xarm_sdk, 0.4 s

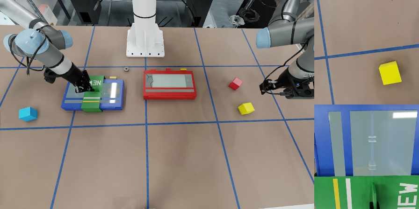R 421 -291 88, 0 24 -97, -100 2 0, 4. L 521 599 185, -3 27 -96, -16 -95 -26, 88. Camera 803 7 704, -41 7 -91, 5 100 5
right.set_servo_cartesian([420.7, -290.7, 87.8, 179.9, 13.8, -91.4])
right.set_gripper_position(39)
left.set_servo_cartesian([520.8, 599.0, 185.3, -164.8, 4.3, -8.2])
left.set_gripper_position(850)

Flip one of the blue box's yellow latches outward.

right.set_servo_cartesian([420.6, -290.7, 87.8, 179.9, 13.9, -91.3])
right.set_gripper_position(2)
left.set_servo_cartesian([478.7, 420.3, 164.9, -166.4, 0.9, -8.1])
